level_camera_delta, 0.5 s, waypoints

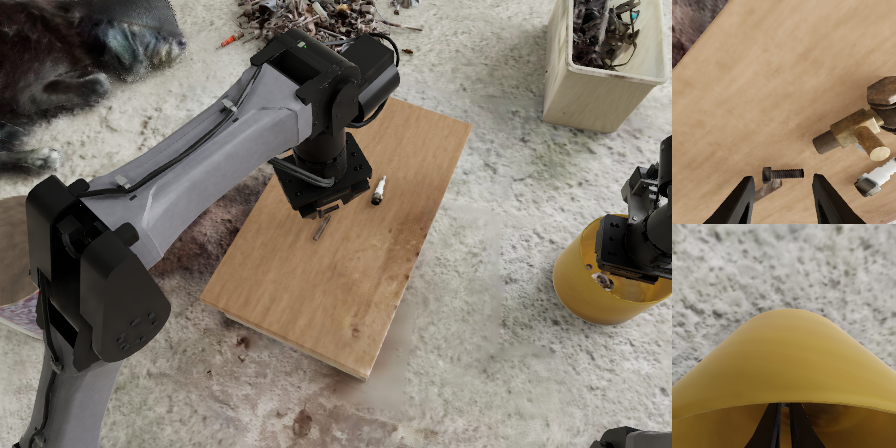R 375 658 270, 2 99 11, 96 1 -27, 9. L -17 585 332, 3 100 4, 90 -5 42, 44. Camera 723, -1 89 46, 100 1 0

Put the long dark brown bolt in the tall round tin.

R499517499497499501496 L498516496496500506501
